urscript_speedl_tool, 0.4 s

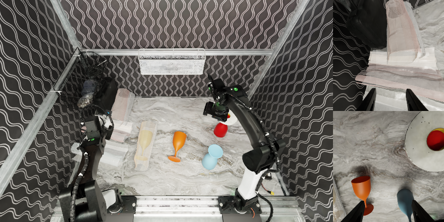R 243 659 491, -1 96 27, 94 10 -33, 69. L -341 726 476, -18 60 78, 91 40 -10, 41. Camera 908, 0 78 63, 100 0 0

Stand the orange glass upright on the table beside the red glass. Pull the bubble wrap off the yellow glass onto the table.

speedl(in_tool([-0.086, -0.066, 0.039, 0.16, -0.22, -0.03]), a=5) # right
rq_move(68) # right
speedl(in_tool([-0.024, 0.072, -0.087, 0.03, 0.01, 0.04]), a=5) # left
rq_move(144) # left
